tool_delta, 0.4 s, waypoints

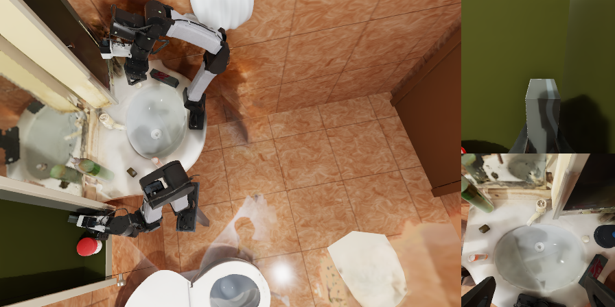R -355 711 581, -58 81 -11, -18 1 98, 92. L -511 877 82, -99 -1 14, 14 -3 99, 19. Camera 1058, 0 94 35, 100 0 0

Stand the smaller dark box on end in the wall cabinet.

R500500500500500500499 L494504497500499500494
